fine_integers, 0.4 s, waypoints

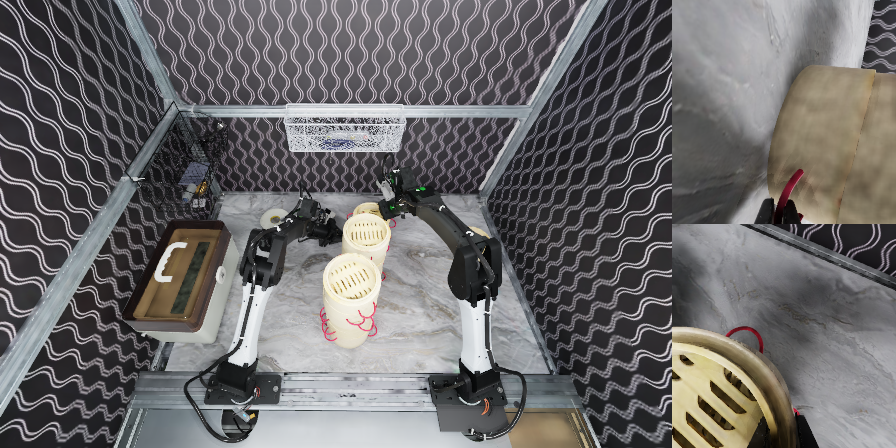R 539 -119 146, 53 22 -82, 41 -91 1, 15. L 502 21 25, 8 -88 -47, 7 -47 88, 7. Camera -115 57 895, 62 0 -79, 0 -100 0
53884,-11933,14559,-28273,-6064,-9013,1521,50190,2076,2460,20623,1181,351,692

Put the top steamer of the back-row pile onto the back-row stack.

53626,-12018,14469,-28298,-6044,-8859,4026,50193,2066,2479,20607,1178,356,538
